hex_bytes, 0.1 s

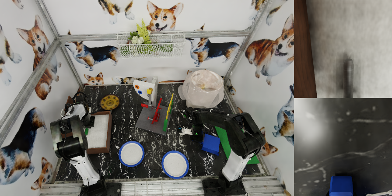R 293 878 387, 20 98 -9, 38 1 93, 17. L -385 838 463, -22 97 10, 97 22 6, 25. Camera 894, -1 77 63, 100 1 0

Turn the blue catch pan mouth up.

7FE7FE7F9800800800FFF800800800800800800B9E
